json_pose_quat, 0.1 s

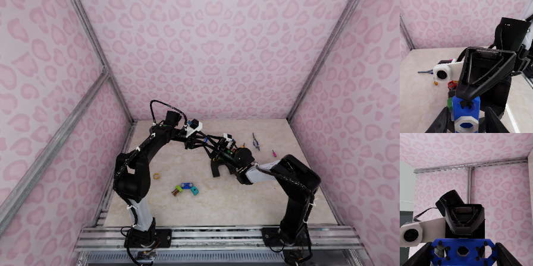R 359 36 243, 54 81 24, 2 27 -96, 67. L 362 46 246, -7 -96 -26, -100 7 -1, 41. Camera -133 67 872, 66 0 -75, -1 -100 -1
{"right": {"position": [0.359, 0.036, 0.243], "rotation": [0.767, -0.577, 0.217, -0.179], "gripper": 0.067}, "left": {"position": [0.362, 0.046, 0.246], "rotation": [0.444, 0.538, -0.582, 0.418], "gripper": 0.041}}

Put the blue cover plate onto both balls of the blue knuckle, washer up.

{"right": {"position": [0.358, 0.036, 0.243], "gripper": 0.025}, "left": {"rotation": [0.443, 0.539, -0.582, 0.418], "gripper": 0.000}}
